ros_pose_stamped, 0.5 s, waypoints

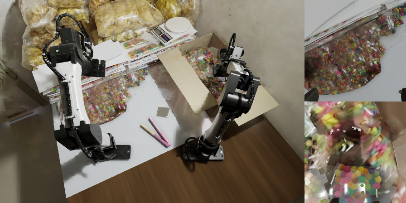R 446 -358 89, 55 0 -84, 0 -100 0, 33. L 274 276 306, 46 0 -89, 0 -100 -1, 94. Camera -198 8 896, 48 2 -88, 1 -100 -1
right_pose: {position: {x: 0.4457, y: -0.3578, z: 0.0891}, orientation: {x: 0.959, y: -0.002, z: 0.284, w: 0.001}}
right_gripper: {position: 0.0328}
left_pose: {position: {x: 0.2740, y: 0.2756, z: 0.3060}, orientation: {x: -0.972, y: 0.003, z: -0.234, w: 0.003}}
left_gripper: {position: 0.0940}

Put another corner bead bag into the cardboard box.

right_pose: {position: {x: 0.4469, y: -0.3569, z: 0.0945}, orientation: {x: 0.956, y: 0.000, z: 0.292, w: 0.000}}
right_gripper: {position: 0.0278}
left_pose: {position: {x: 0.2739, y: 0.2756, z: 0.3062}, orientation: {x: -0.972, y: 0.003, z: -0.234, w: 0.002}}
